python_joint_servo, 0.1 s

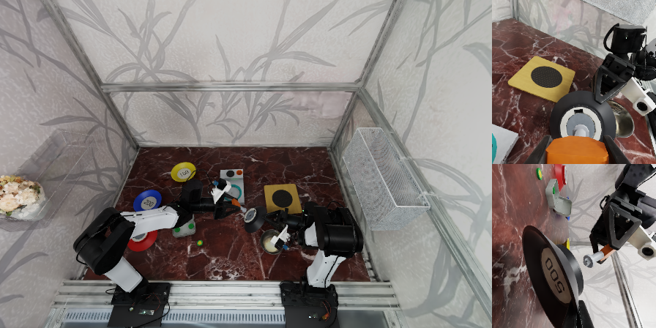R joints -2 102 16 66 -79 -109, 260 -154 104, 24 97 -7, 4 6 100, 3. L joints -35 97 46 26 43 -3, 289 -34 150, 15 -94 -31, -91 -26 33, 45. Camera -107 -85 905, 63 1 -78, 1 -100 -1
right.servo_j([-0.039, 1.783, 0.272, 1.155, -1.372, -1.894])
right.gripper.move(0.003)
left.servo_j([-0.607, 1.687, 0.800, 0.461, 0.756, -0.052])
left.gripper.move(0.045)

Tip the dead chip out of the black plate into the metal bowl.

right.gripper.move(0.000)
left.servo_j([-0.646, 1.692, 0.785, 0.462, 0.655, -0.159])
left.gripper.move(0.000)
